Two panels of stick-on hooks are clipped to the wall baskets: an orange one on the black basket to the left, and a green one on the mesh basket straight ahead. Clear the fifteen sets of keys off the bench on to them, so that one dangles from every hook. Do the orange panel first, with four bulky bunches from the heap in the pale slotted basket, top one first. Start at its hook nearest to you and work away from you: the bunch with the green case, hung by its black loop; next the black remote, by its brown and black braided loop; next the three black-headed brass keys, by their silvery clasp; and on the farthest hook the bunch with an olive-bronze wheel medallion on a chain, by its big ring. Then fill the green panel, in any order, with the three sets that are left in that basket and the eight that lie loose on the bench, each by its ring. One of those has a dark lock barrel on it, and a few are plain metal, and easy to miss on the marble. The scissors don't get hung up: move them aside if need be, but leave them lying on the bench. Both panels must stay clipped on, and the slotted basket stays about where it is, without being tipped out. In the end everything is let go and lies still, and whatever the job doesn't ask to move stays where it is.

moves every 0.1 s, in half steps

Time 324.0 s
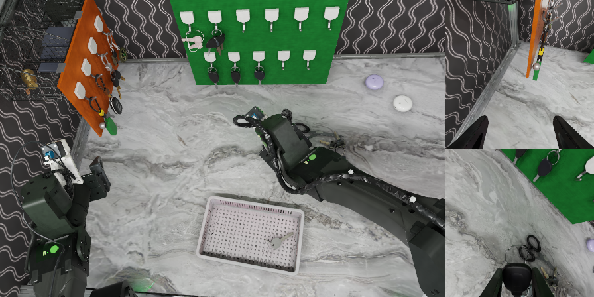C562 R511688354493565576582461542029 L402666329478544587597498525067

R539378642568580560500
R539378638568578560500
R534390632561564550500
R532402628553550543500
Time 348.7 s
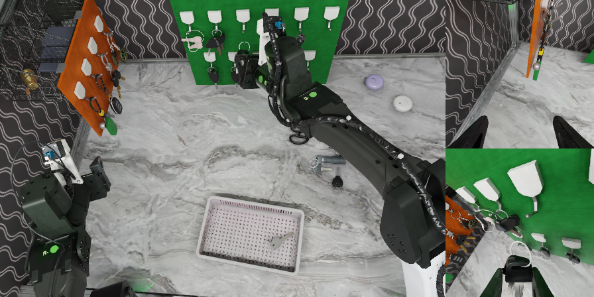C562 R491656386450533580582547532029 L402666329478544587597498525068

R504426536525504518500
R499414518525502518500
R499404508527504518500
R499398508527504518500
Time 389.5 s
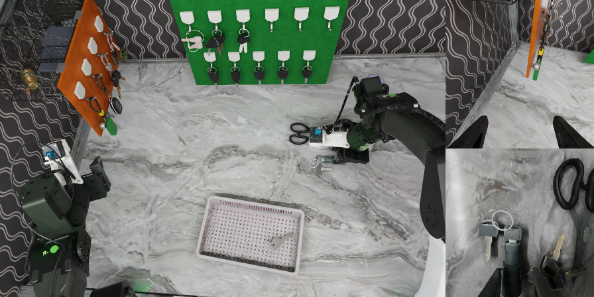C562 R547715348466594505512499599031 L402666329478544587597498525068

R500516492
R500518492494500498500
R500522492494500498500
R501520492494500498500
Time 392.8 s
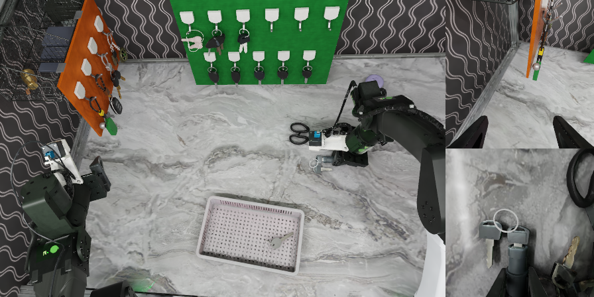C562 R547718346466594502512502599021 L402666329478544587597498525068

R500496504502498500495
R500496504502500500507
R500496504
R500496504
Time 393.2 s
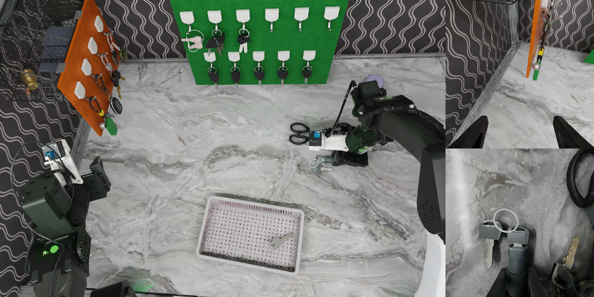C562 R547718346466594502512502599021 L402666329478544587597498525068

R500496504
R500496502
R500496502
R500496502
R500496502
R500496502
R500496502
R500496502
R500496502
R500496502
hold
R500496502
R500496502
R500496502
R500496502
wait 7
R499464510510500501500
R499430518520500503500
R492396525530506502500
R486372527536512504500
R466366530540532502500
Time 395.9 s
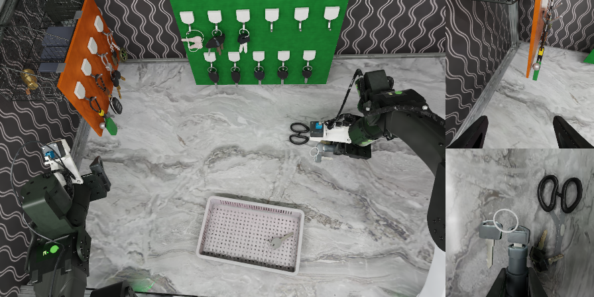C562 R546706349466593513513491599021 L402666329478544587597498525068

R450372535542550499500
R442380540542564505500
R443382550545572513500
R455384557548578523500
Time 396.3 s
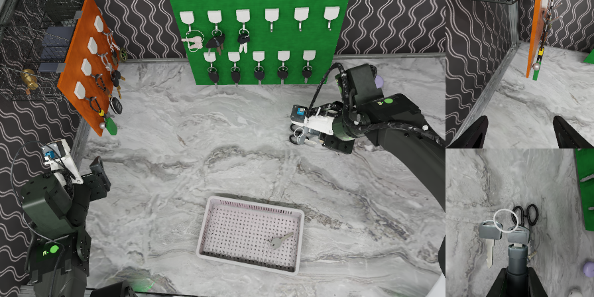C562 R534686352473587540537471588021 L402666329478544587597498525068

R462384562550580531500
R462384562551578541500
R460380563553574549500
R460378563556570559500
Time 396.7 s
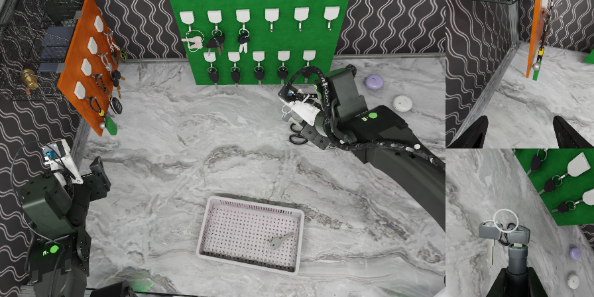C562 R526675356479575563566464566021 L402666329478544587597498525068

R460376563558568565500
R462372561559562570500
R462368561559560574500
R464364558557556581500
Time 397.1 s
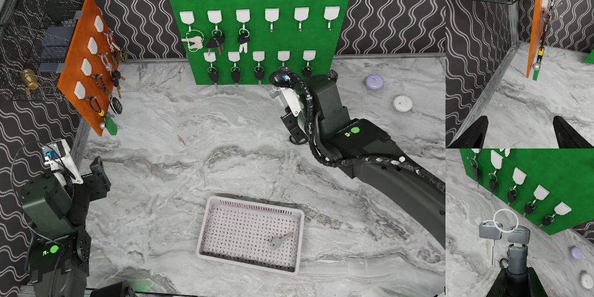C562 R519665361482557580588474539021 L402666329478544587597498525068

R463364554557552585500
R467376556555546585500
R471390556551542583500
R482422571542534567500
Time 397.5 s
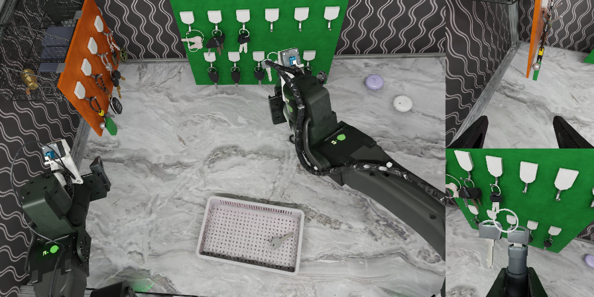C562 R513653366483535592598499518021 L402666329478544587597498525068

R491448583533528554500
R500460594528520538500
R506456598526514530500
R514454589526512524500
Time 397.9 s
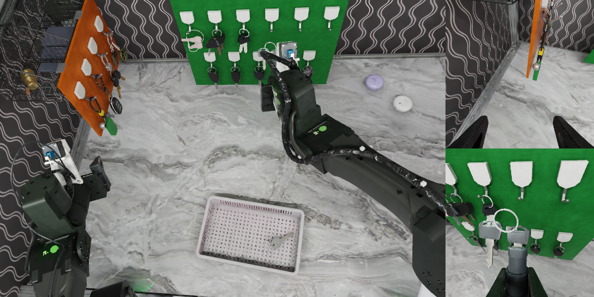C562 R511657377487530594599510510021 L402666329478544587597498525068

R513458579525508520500
R505458554523504517500
R498454536523502515500
R500446526523502515500
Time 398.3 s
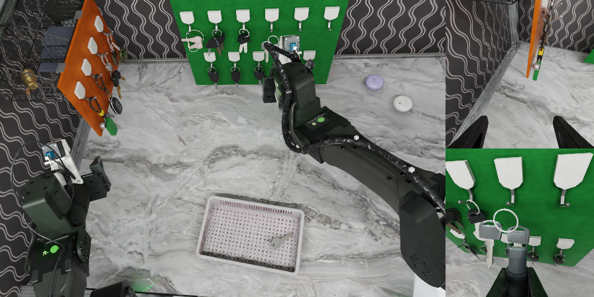C562 R512660382488530595599511509021 L402666329478544587597498525068

R499440524523502515500
R501442524523502515500
R501444524521502515500
R501444524521504515500
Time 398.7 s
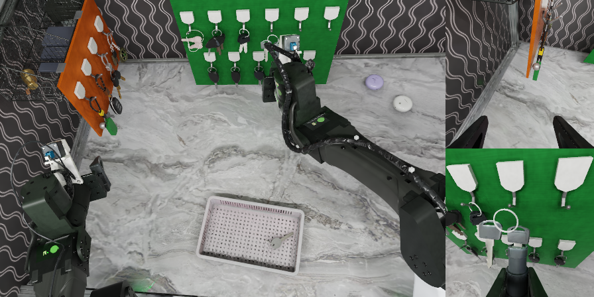C562 R511659382488529595599512509021 L402666329478544587597498525068

R501444524521504515500
R503444524521504515500
R503446524521504513500
R503446524521504513500
R503446524521504513500
R503446524521504513500
R503446524521504513500
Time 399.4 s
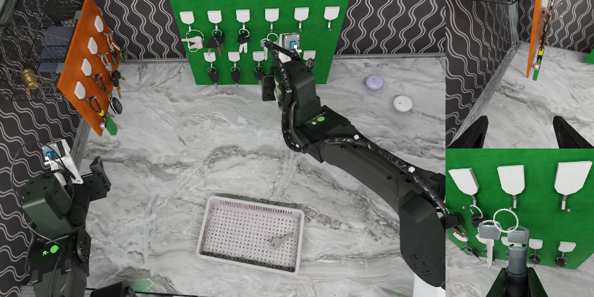C562 R511658383487527595599513509021 L402666329478544587597498525068

R503452522519504513500
R505464516515504509500
R503476510510502507500
R500484506508502505500
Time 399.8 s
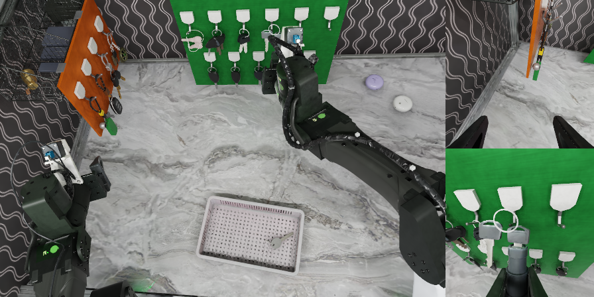C562 R512654385488523597598515509021 L402666329478544587597498525068

R500486506508502505500
R500486506506502506500
R500488504506502504500
R500490504506502504500
R500490504506502504500
R502488504506502504500
R500490504506502504500
R499496510506502504500
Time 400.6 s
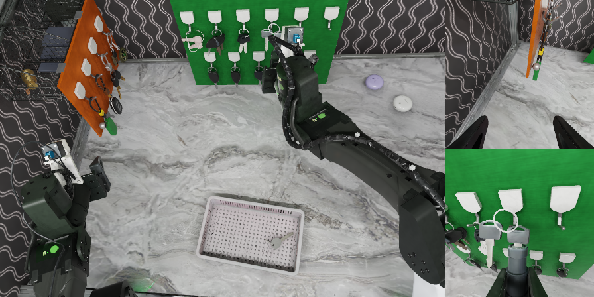C562 R511654385487522597598516509021 L402666329478544587597498525068

R499500514506502504500
R497504516504502504500
R499504518506502504500
R499498518506502504500
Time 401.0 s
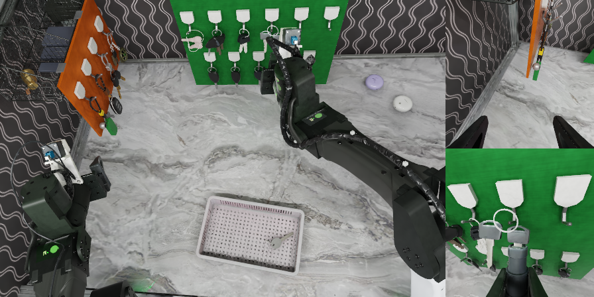C562 R511657387488523597598515509021 L402666329478544587597498525068

R499496516506502506500
R499492516508500505500
R499488510508500505500
R499486508508500505500
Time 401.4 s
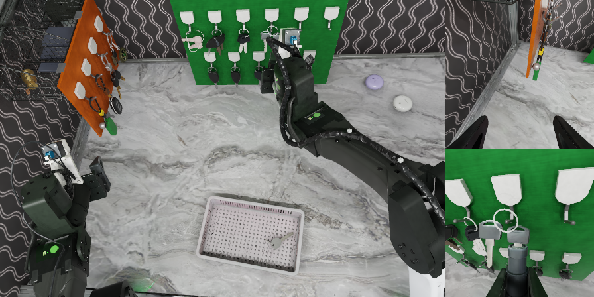C562 R511658388488523597598515508021 L402666329478544587597498525068

R496484506506500506500
R496484504506500504500
R496486504506500504500
R498490504506500504500
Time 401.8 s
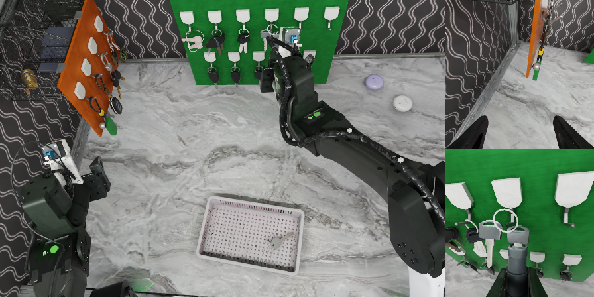C562 R511658388488522597598516508021 L402666329478544587597498525068

R498490504506500504500
R498490504506500504500
R498490504506500504500
R498492504504500504500
R498494502
R498494502
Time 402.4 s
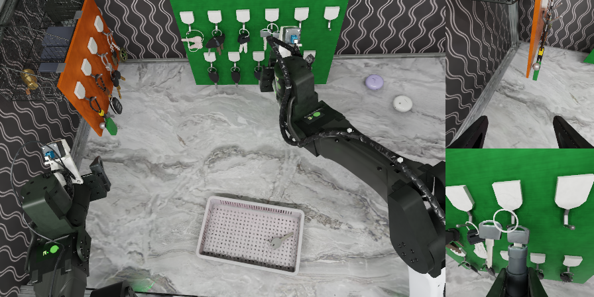C562 R511657388488521597598516508021 L402666329478544587597498525068

R498494502
R498494502
R498494502
R498494502
R498494502
R498494502
R500494502
R500496500
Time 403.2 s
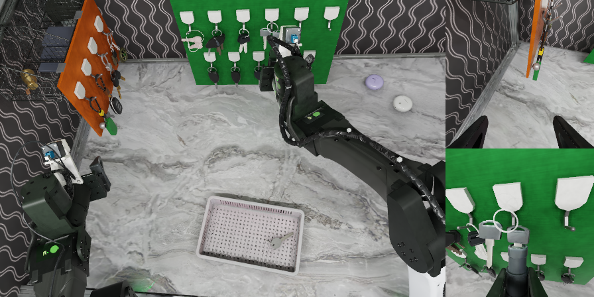C562 R511657389488520597598517509021 L402666329478544587597498525068

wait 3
R500504502
R498510504
R498516506
R498518504
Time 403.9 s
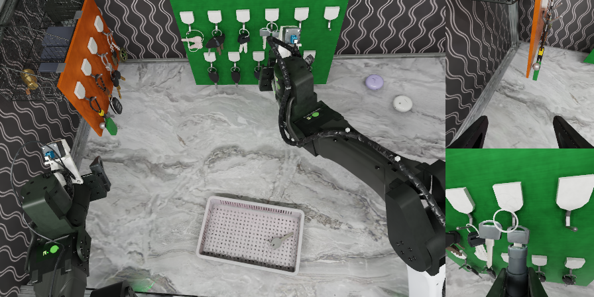C562 R510657389488519597598517509021 L402666329478544587597498525068

R498518506
R498516506
R499520508
R498518506
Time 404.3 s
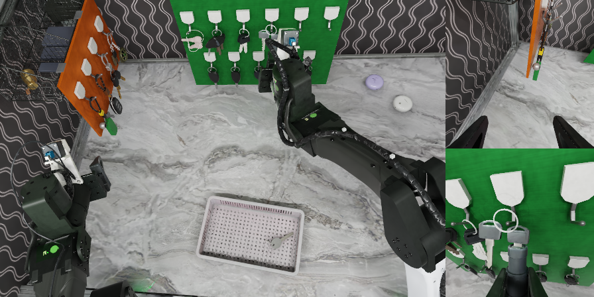C562 R510660390488520597598517509021 L402666329478544587597498525068

R500516508
R502514508
R503514510
R502510508
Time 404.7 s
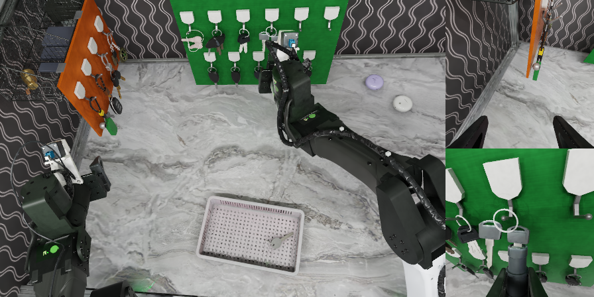C562 R510662391488520597598517508021 L402666329478544587597498525068

R500506506
hold
R500496502
hold
